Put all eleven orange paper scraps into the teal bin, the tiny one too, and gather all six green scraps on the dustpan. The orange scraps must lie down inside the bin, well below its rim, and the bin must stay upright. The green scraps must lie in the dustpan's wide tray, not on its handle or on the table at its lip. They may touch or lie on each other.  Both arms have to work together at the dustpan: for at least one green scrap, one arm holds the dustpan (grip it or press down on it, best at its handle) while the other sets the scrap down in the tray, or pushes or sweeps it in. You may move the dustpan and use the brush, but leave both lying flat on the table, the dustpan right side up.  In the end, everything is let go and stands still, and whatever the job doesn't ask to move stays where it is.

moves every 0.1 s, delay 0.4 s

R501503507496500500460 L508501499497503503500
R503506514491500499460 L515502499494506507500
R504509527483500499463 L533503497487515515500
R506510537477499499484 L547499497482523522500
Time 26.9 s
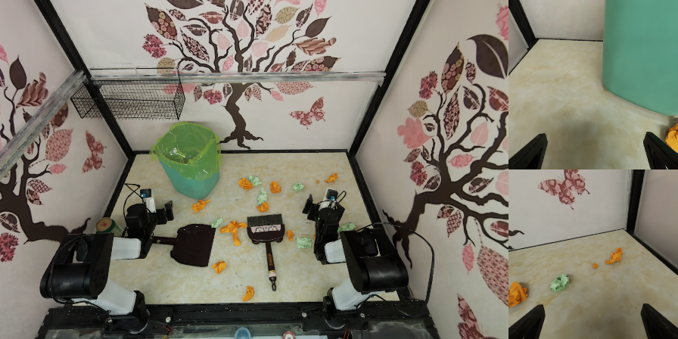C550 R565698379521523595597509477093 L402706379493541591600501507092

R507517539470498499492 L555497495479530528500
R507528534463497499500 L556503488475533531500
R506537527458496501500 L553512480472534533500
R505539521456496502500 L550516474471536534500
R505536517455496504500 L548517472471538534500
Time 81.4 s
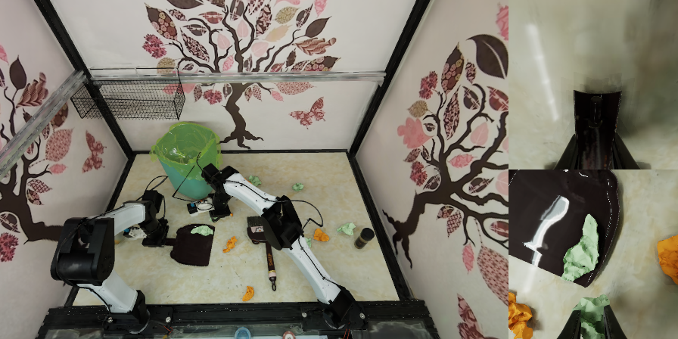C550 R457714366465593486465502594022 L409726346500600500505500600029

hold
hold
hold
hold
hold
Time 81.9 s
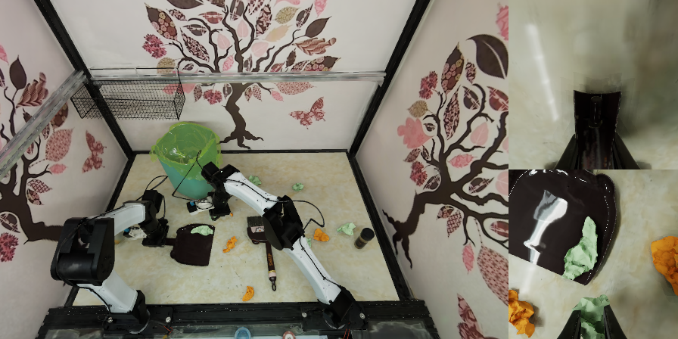C550 R457712366465593487465500594022 L409726346500600500505500600029

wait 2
R498500497500506499504
R495497494500512497500
R488493488501526496500
R480488482503538496500
R475487478504549499500
R471486481506555503500
R470489487508560509500
R470491492509563513500
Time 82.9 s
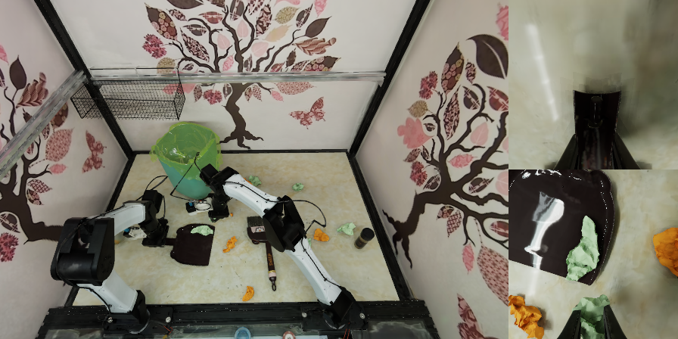C550 R457712364467594491478501598022 L409726346500600500505500600029

R468494494510563520500
R463493495512562525500
R460499499515554528500
R456503504517547529500
R463515515515533523500
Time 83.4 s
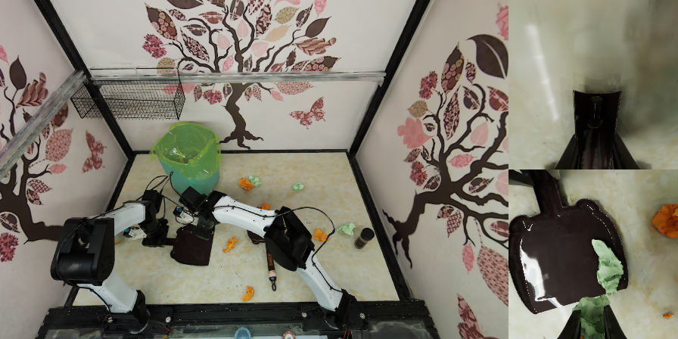C550 R449708350470594517537495593022 L409726346500600500505500600029

R469527525511523517500
R479541528507514509500
R487547527504510504500
R490535522504507503500
R490522519504505504500
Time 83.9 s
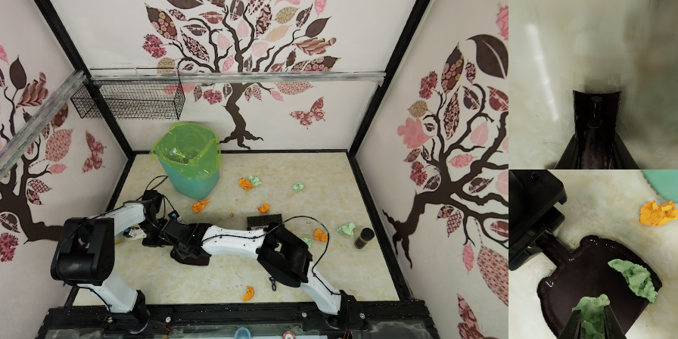C550 R436709343464581547578498562022 L409726346500600500505500600029

R490512515504504504500
R491510513504503504500
R493511512503503502500
R494513512503503502500
R496513511503503501514
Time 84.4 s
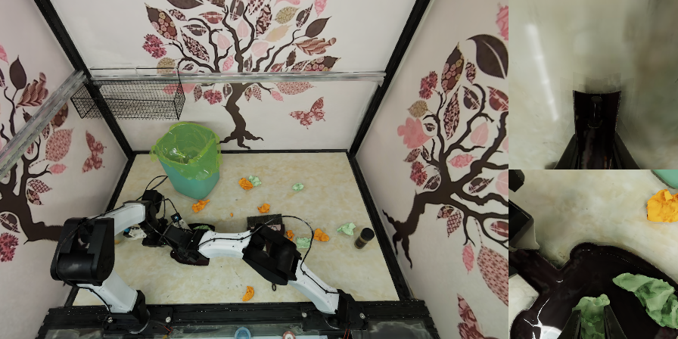C550 R433720348466578552583499556022 L409726346500600501505499600029

R496513511502503501514
R497512509502503500510
R497506506
R497498503
R497495501
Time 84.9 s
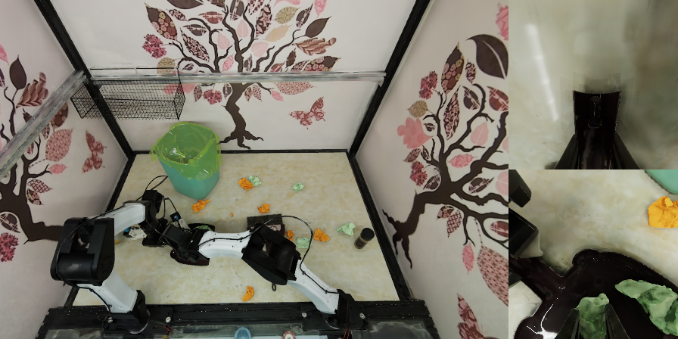C550 R432721349464577553583500556030 L409726346500600501505499600029

R499492499
R501490496
R504479491
R506467487
R514457483
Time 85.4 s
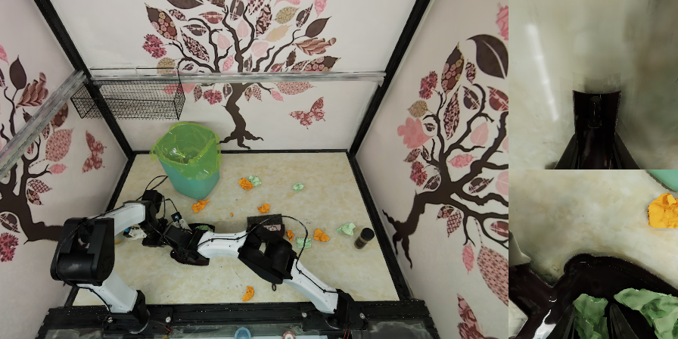C550 R432723351466576555584499554035 L409726346500600501505499600029

R521448479
R531450475
R538460472
R535476476
R528486480
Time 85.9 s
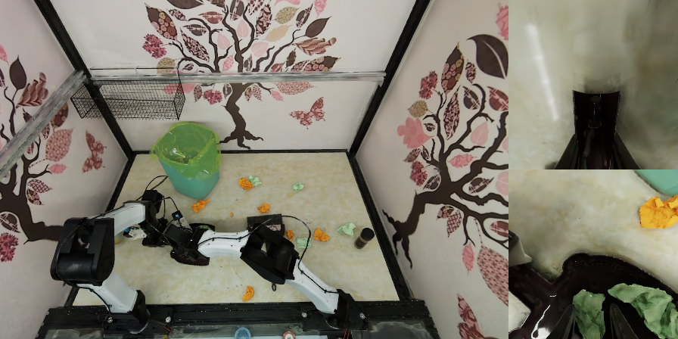C550 R434719350467576556585499552035 L409726346500600501505499600029

R518492486
R513495488
R509495490
R508493490
R508493490
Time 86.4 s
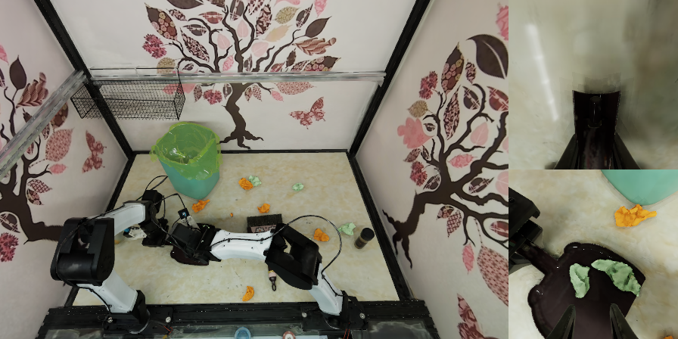C550 R443706345465575557585500552035 L409726346500600501505499600029

R506493492
R504496495
R502500498
R502503499
R501503500
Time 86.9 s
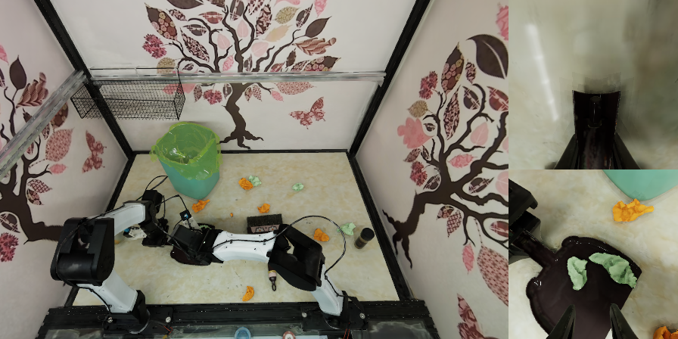C550 R445706343466575556585499553035 L409726346500600501505499600029

R500502500
hold
hold
hold
hold
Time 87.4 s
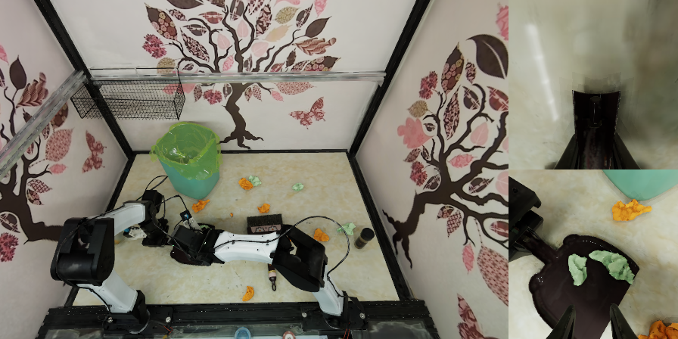C550 R446705342466576556585499553035 L409726346500600501505499600029

hold
R503502506498501500528 L500500500500500500522
R507503511496502500528 L500500500500500500522
R519505526491505500515 L500500500500500500520
R530507539486508500500
R542507554482511502500 L500493500
R546506560479512504500 L500485500
R543503560479511506500 L502471499500503500511
R539501559480509508500 L505462496499505500511
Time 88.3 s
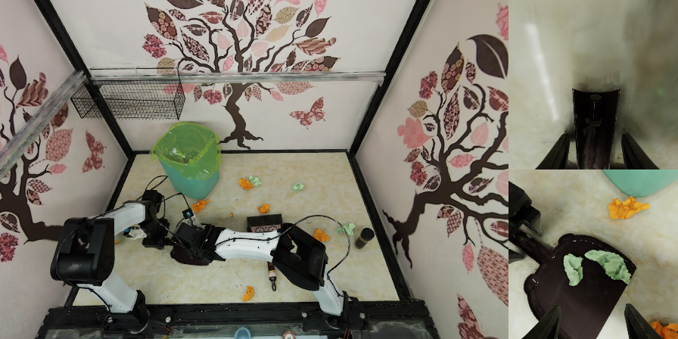C550 R449706345468578554586500551062 L409726346500600501505499600049

R536506557481505507500 L519464492498519500506
R536516555482500505500 L532472488496532501500
R534522556487489501500 L543485485495544502500
R531521558492479498500 L547493485495550502500
R522518557501466495500 L548498488497553502500
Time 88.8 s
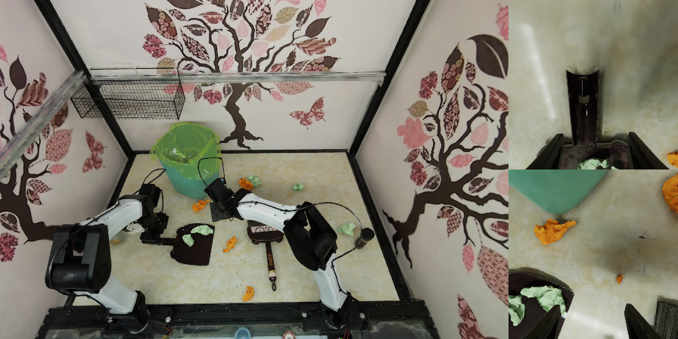C550 R469705373473586543595515529062 L410716349500600505507495600060

R516515555507457492500 L549500492499555502500
R511515543511454491500 L551503495500556502500
R507515536512455490500 L551507496501556503500
R505515521509464492500 L553509497502556503500
R502513514507471494500 L554510499504557503500
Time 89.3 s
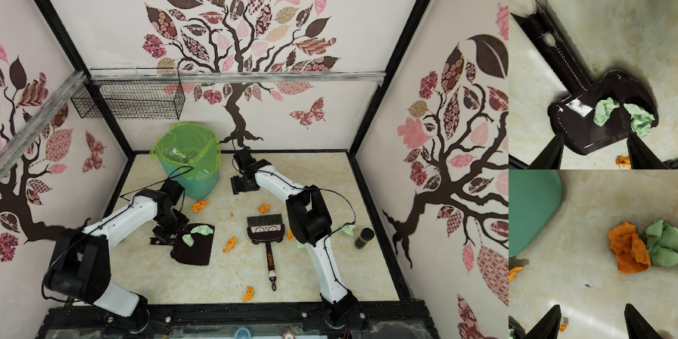C550 R485708402470589535592516537062 L429709346502600504560496580060

R500512503502481497500 L556509501506557503500
R498511500500487499500 L558509504508557503500
R498511499498492500500 L555509505509553503500
R498511499497495501500 L551510507510549503500
R498511500497496502500 L537509508509537503500
